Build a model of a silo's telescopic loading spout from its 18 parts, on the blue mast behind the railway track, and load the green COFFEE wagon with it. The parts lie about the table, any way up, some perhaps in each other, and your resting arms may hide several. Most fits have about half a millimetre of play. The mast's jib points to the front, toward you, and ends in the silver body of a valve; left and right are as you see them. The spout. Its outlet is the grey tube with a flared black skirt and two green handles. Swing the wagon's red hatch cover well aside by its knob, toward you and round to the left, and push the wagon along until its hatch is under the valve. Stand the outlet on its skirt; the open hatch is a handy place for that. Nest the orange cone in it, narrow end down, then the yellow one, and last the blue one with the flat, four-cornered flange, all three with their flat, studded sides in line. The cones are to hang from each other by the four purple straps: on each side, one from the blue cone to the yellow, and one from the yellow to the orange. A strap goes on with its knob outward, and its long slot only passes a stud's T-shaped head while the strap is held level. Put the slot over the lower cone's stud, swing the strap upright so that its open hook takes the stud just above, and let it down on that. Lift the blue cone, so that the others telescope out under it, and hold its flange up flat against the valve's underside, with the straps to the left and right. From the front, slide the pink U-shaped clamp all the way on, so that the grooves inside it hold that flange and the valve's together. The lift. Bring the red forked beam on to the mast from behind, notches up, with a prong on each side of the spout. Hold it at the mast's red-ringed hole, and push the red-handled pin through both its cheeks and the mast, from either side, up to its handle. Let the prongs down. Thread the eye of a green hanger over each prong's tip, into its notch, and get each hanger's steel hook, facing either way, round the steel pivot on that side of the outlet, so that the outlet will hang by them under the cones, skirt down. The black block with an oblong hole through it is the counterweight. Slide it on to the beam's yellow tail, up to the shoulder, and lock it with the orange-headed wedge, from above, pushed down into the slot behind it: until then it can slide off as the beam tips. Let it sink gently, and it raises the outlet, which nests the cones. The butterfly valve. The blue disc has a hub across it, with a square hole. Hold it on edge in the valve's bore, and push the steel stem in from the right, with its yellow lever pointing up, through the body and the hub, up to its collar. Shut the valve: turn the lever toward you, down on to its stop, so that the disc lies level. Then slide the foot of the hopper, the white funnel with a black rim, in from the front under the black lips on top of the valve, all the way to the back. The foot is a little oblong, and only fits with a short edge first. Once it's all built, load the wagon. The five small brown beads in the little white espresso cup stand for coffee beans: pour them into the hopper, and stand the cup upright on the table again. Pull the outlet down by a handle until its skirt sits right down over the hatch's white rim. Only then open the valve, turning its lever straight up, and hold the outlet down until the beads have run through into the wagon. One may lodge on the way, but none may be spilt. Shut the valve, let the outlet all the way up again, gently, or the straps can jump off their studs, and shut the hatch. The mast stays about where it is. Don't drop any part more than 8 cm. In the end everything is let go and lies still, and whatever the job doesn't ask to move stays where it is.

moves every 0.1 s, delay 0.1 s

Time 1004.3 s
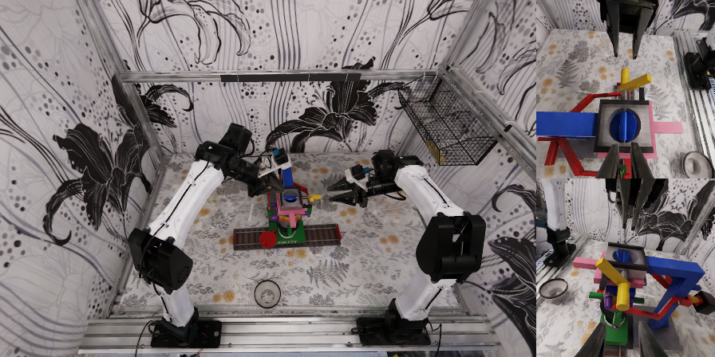C551 R545655368404526495491486599030 L509644367578562504508496400012

hold
hold
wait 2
R494501500497501501500
R489502500494501500500
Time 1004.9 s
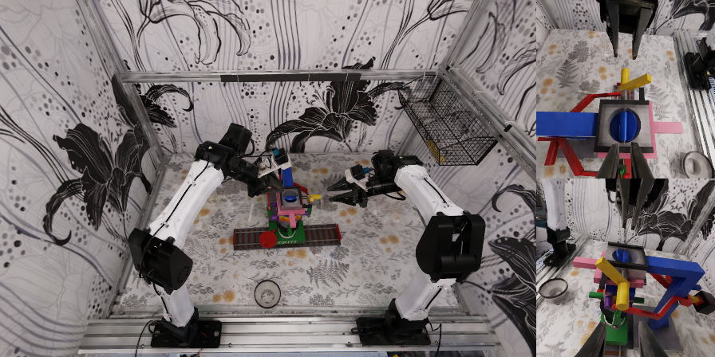C551 R545655368404526495491486599030 L509644367578562504508496400012

R485504499492502500500
R482503496490501500500
R486500495493501500500
R488497496496501500500
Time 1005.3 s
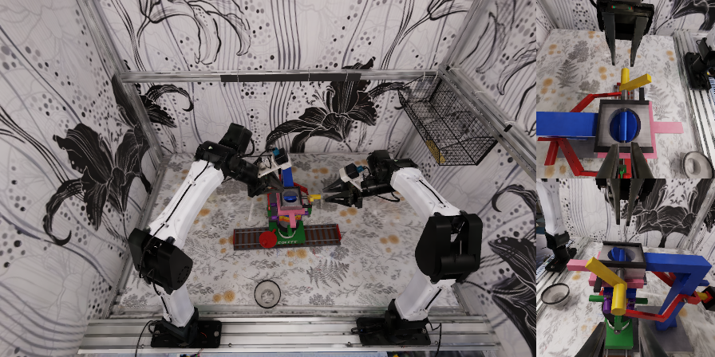C551 R542658369404526494493496600030 L509644367578562504508496400012

R490497496497501500500
R490498495
R489498495
R489498494
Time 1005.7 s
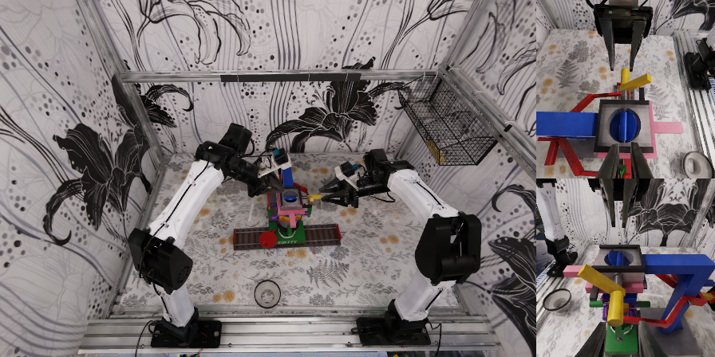C551 R539658369403525494494501600030 L509644367578562504508496400012

R490498494
R491497495
R493497496
R494498496
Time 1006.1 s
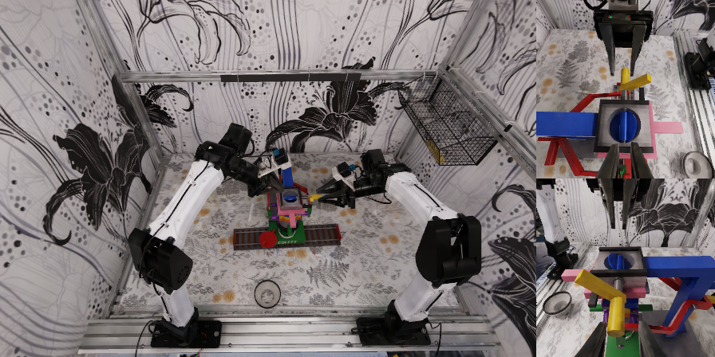C551 R537658369403525494494502600030 L509644367578562504508496400012

R495498495
R496498494
R496498494
R497498494
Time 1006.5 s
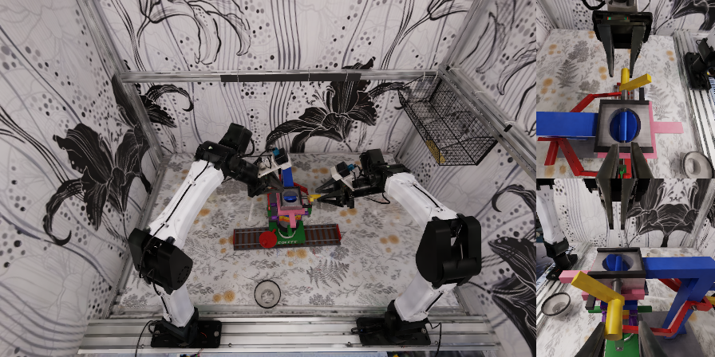C551 R536659369403525494494502600030 L509644367578562504508496400012

R497497496
R499499498
R500501500
hold
